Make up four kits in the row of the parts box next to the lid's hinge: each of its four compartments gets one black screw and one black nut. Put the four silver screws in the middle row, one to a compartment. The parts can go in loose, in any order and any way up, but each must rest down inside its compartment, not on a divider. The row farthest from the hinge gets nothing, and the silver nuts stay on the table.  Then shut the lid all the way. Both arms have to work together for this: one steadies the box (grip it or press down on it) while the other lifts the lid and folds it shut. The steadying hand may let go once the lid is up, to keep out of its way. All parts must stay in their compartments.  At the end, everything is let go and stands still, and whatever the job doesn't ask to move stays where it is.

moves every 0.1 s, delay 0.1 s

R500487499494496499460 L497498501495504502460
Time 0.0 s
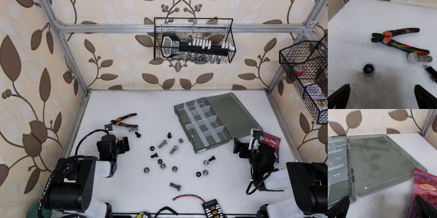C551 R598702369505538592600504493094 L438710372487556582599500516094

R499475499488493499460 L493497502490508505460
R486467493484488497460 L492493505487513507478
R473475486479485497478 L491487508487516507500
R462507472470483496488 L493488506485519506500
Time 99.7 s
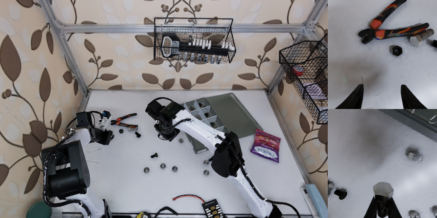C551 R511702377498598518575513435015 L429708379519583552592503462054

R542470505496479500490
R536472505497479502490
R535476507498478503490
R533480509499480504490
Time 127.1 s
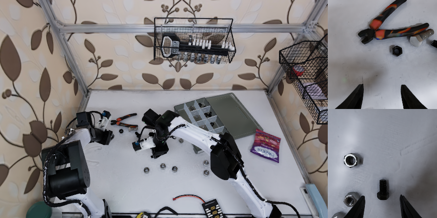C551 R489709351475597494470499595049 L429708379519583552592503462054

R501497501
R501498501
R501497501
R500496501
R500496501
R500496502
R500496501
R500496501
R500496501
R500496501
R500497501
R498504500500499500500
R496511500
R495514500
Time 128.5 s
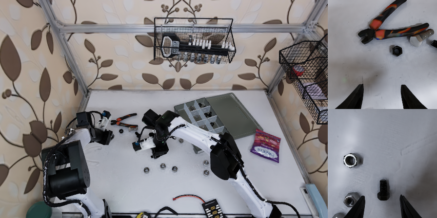C551 R489710351475597493471499596049 L429708379519583552592503462054

R494518499500498500500
R495522497
R496524496499497499500
R496525495499497499500
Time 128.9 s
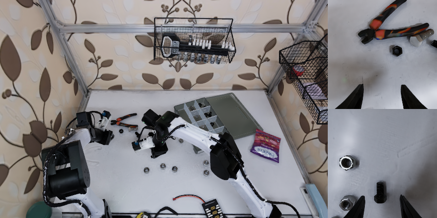C551 R488711352473596495471497596049 L429708379519583552592503462054

R496523495499497498500
R496522496499497498500
R497523496499498498500
R498525496498498498500
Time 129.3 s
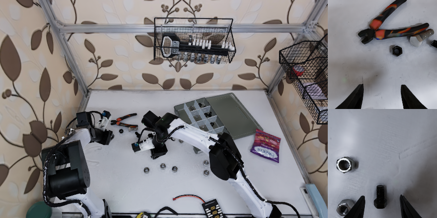C551 R487712352473596495470496595049 L429708379519583552592503462054

R499525496498498498500
R499523496498498497500
R500521496498498497500
R500521495498498497500
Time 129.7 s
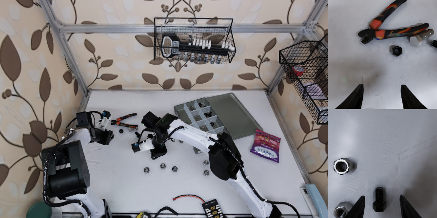C551 R487713352472596496470496595049 L429708379519583552592503462054

R500521496498498497500
R500521496498498497500
R500519495498498497500
R501513496498498498500
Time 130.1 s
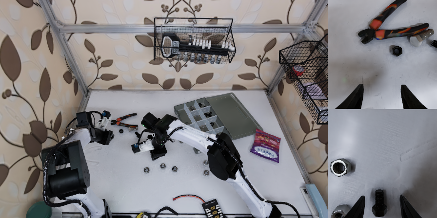C551 R487717351474596494470498595049 L429708379519583552592503462054

R500505498
hold
hold
hold
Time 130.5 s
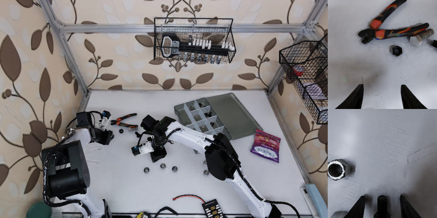C551 R487719350475597493468498595049 L429708379519583552592503462054

R500499500500500500460
R500499500500500500460
R500499500500500500469
R501499500500500500487
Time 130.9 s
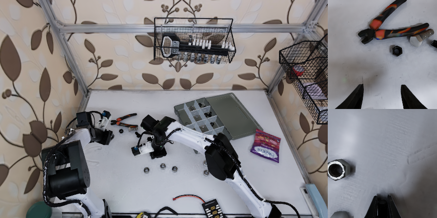C551 R487719350475597493468498595013 L429708379519583552592503462054

R501499500500500500488
R501499500500500500488
R501485500500502500490
R501470500500503499490
R511450506501510498490
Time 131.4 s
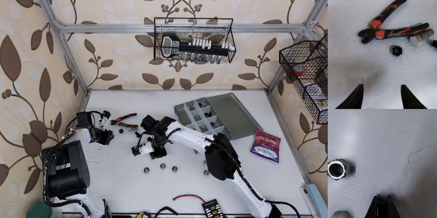C551 R487718350475597493468499595013 L429708379519583552592503462054

R519435514503517497490
R534445517503521495490
R543449520504521495490
R548452525505521496490
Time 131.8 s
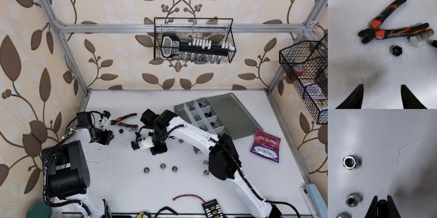C551 R490708351478597494477500597013 L429708379519583552592503462054

R537462522505517497490
R536472521505516497490
R539481520504516496490
R545481522505517496490
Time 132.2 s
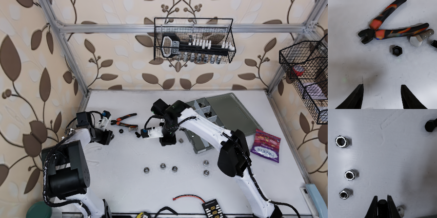C551 R501701358481598499493500600013 L429708379519583552592503462054

R534477521506514499490
R535475525508515499490
R535476526508515499490
R541479526508517498490
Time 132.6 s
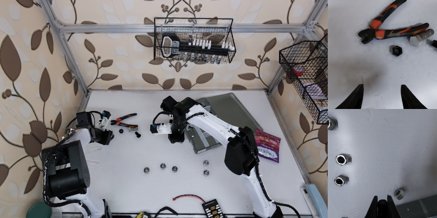C551 R511700363486599501505500600013 L429708379519583552592503462054

R534480523507514499490
R536480524508515499490
R536479525508515499490
R542480525508516497490
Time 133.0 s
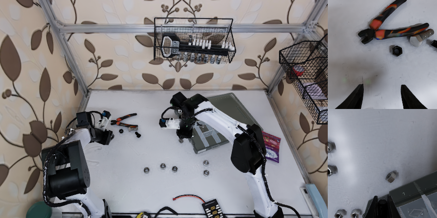C551 R521700368489599503517498599013 L429708379519583552592503462054

R534479523508514498490
R536480523508514498490
R538480522508515497490
R544481524508517497490
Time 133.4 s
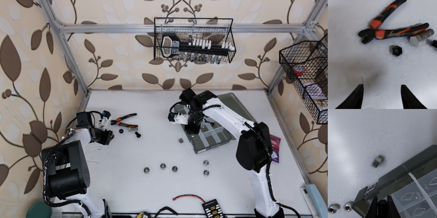C551 R532700375493600507530496595013 L429708379519583552592503462054

R536480521507514497490
R538481522507515497490
R539481522507515497490
R544481524508517496490
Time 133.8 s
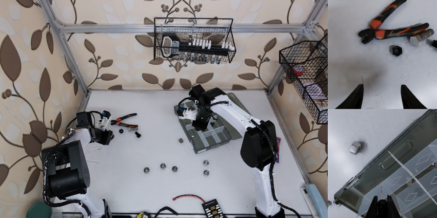C551 R542700380497600508540494591013 L429708379519583552592503462054

R536481520507514496490
R538482521507514496490
R537482521507514496490
R538483522507515496490
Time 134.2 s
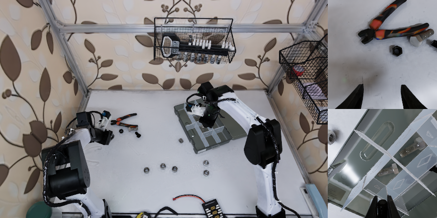C551 R552700385501599510551491586013 L429708379519583552592503462054

R537485521507514496490
R527488516506511496490
R520494513505508496490
R516498512504506497490
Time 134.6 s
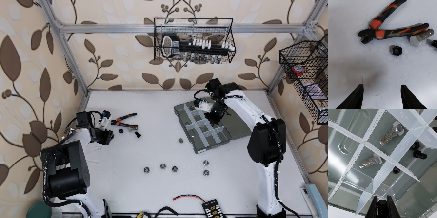C551 R561698390505599512559487579013 L429708379519583552592503462054

R516501512504506497490
R515503512504506498490
R516505512504506497490
R515507510503505497490
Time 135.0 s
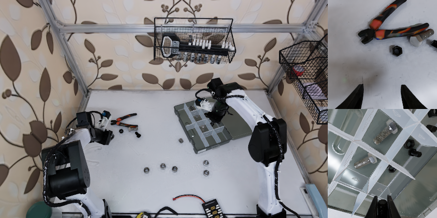C551 R563699391505599514561486578013 L429708379519583552592503462054

R514508509502505497490
R514508509502505497490
R514508508502505497490
R513506507502504497490
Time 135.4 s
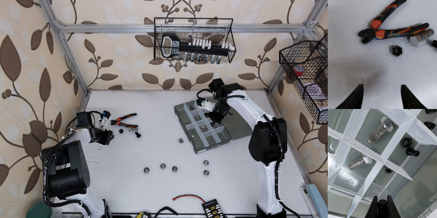C551 R564700392505599514562486577013 L429708379519583552592503462054

R511503506502504497490
R509501506502504497490
R509501505502504497490
R509501505502503497490
R509501505502503497490
